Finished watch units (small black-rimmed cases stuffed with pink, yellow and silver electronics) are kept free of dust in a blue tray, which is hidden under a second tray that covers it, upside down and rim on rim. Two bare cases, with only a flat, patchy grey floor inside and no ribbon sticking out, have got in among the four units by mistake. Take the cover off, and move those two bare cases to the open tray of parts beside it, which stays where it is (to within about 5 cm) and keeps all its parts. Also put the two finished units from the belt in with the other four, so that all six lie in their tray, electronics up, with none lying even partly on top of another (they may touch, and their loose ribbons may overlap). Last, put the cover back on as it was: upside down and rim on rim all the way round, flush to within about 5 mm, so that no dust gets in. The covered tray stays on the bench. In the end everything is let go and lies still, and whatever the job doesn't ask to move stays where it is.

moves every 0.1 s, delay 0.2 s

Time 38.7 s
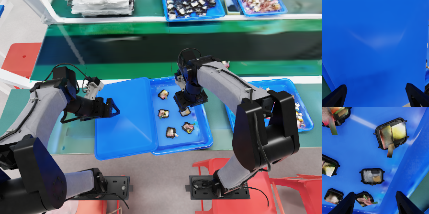C565 R529666325500600500592500539063 L449660316545588516589455497091

R495519498 L473510485488497487500
R495519498 L491522485491499489500
R495516498 L516517488493501491500
R496509500 L529509493495501493500
R497503501 L532501497498500495500
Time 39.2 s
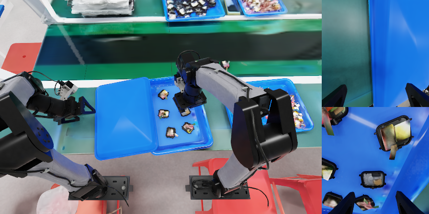C565 R528669324501600499592500539064 L429667315553584510584446512091

L529496499498497496500
L518492499498495496500
L510487499499494497500
L506487498499495497500
L506487496498496497500
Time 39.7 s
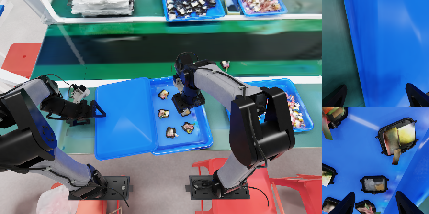C565 R528671325500600500593500538064 L437671315555583505583445509091

L506487495498496497500
L506487495498496497500
L506488495498497497500
L506492494497498497500
L505496493496499497500
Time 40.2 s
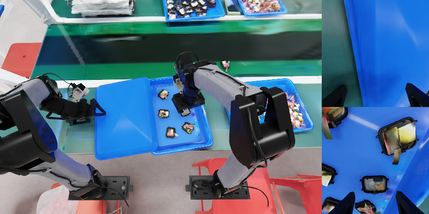C565 R528671325500600500593500538064 L437670316555583508583444510091

L504498493497499498500
L502499495
L501500497
hold
hold
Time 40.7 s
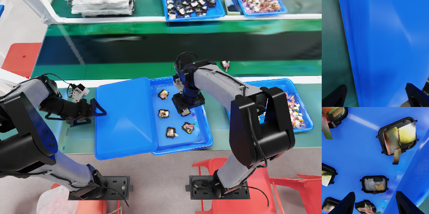C565 R528671325500600500593500538064 L439668315557582507581443513091

hold
R500506499499499500500
R500511498499497500500
R500517499500496500500
R498520501501495500500
R497516506503495501500
R496512509504496502500
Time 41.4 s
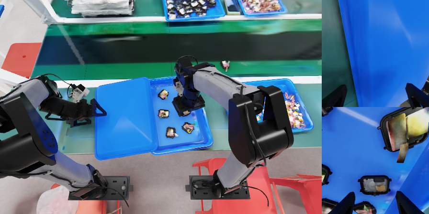C565 R528674322502600496592500539064 L439668314557582507581443513091

R496507510504497502500
R497508509503498502500
R497508509503498502500
R497508509503498502500
R497507509503498502500
R497506509503498502500
R497507509503498502500
R497507509503498502500
R497507509503498502460
R497507509503498502460
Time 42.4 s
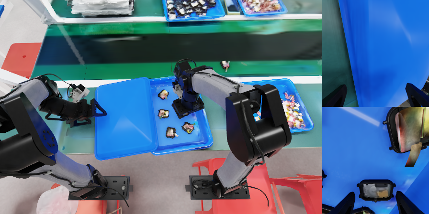C565 R528677322502600496591500541064 L439668314557582507581443513091

R496506507503498502471
R496506506502499502475
R496506506502499502475
R496506506502499502475
R496487506502499502490
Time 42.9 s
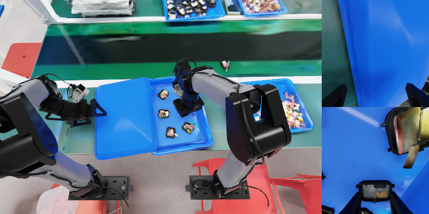C565 R529677322503600497591499542044 L439668314557582507581443513091

R496467506502499502490
R496455507502499502490
R496444507503499502490
R498454501
R500466495
R500477493
R500480496
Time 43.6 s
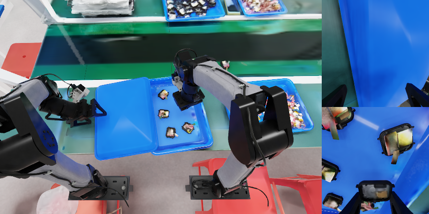C565 R527668326502600499591499542044 L439668314557582507581443513091

R499480499
R498482501502500502490
R498487501
R499495500
hold
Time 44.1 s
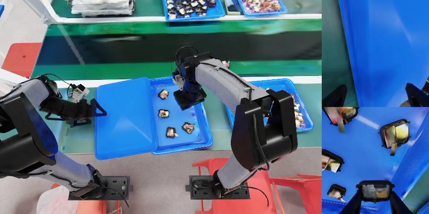C565 R528663324501600499591499542044 L439668314557582507581443513091

hold
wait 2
R505501502
R510501503500502500490
R532501508500507500490
R552501512500512500490
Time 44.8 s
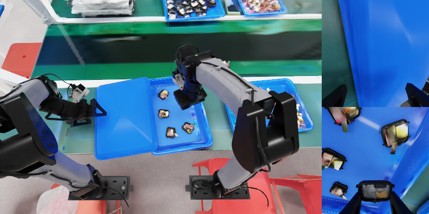C565 R527662324501600499590500543044 L439668315557582507581443513091

R573501516500517500490
R581501516500517499490
R582501516500516499490
R581501517500515499490
R582505517499515499490
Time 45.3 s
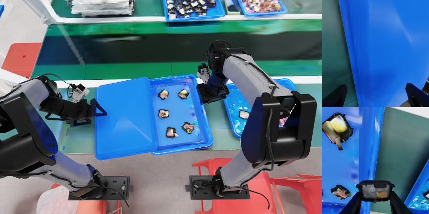C565 R548662329500600499597500526044 L439668315557582507581443513091

R582511515497516500490
R576516512496514500490
R569519511496513501490
R547540506495509501490
R528559502495505501490
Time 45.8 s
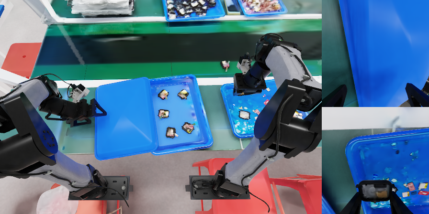C565 R584660338501600503600499498044 L439668315557582507581443513091

R512555500496502501490
R507544501
R506527503
R505520504
R504519501500500499522
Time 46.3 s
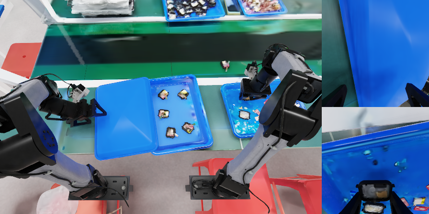C565 R593672338499600498600501492044 L439668315557582507581443513091

R503519499499500500522
R503519498499501500518
R503518498
R502517498
R503512499
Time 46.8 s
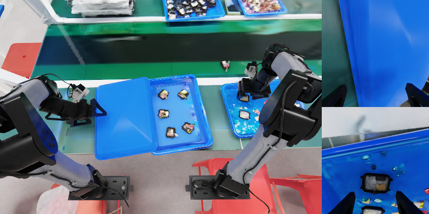C565 R593673339500600500600500493063 L439668315557582507581443513091

R503484499
R503458500
R501451507502499499500
R498450513505497499500
R489464531511493500500
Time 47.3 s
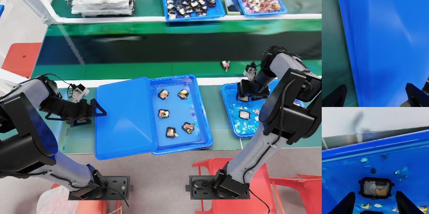C565 R594673340500600500600500492063 L439668315557582507581443513091

R480474548516488501500
R474478571524484500510
R471484588529481500510
R474490596531481500506
R476490599533481500500
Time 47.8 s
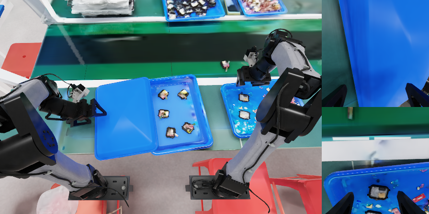C565 R591665354500599515600500502070 L439668315557582507581443513091

R481501587525484501500
R483511574516486503500
R488514551507490503500
R490513530501494503500
R490501513500496502500
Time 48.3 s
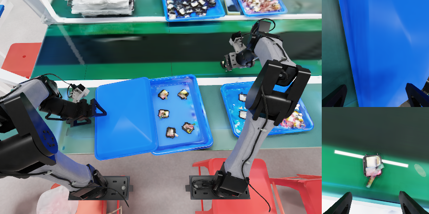C565 R584672383493593537598499521073 L439668315557582507581443513091

R490491508501497502500
R489488504501497502500
R489489504501497502500
R490489504501497501500
R490489505502497501500
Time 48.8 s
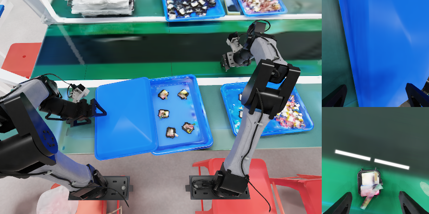C565 R585677387492593537597500522073 L439668315557582507581443513091

R491491504502497501500
R494494502
R498495501
R501495501
R502497501
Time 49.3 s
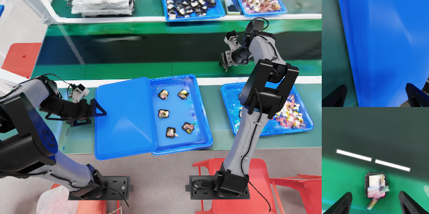C565 R582675388489592537597501525073 L439668315557582507581443513091

R501498500
R502498500
R502498500
R501498500
R501498500
R501498500
R501498500
R501498500
R501498500
R501498500
hold
R501504502500501500500
R500510503500502500500
R500517504
R501524505500504500500
R501528504500503500500
R500531503499503500500
R500531502499503500500
R500532502
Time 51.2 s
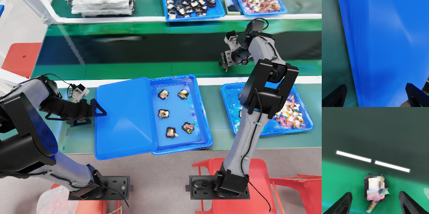C565 R582676389489592539597501525073 L439668315557582507581443513091

R500531501498502500500
R500527501498502500500
R500525501498502500500
R500525500497502500500
R500522500497502500500
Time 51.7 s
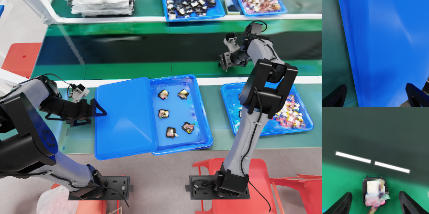C565 R582678390490591540597500525073 L439668315557582507581443513091

R500518499497502500500
R500514499497502500500
R500509500
R500509500498502500460
R500509500498502500460
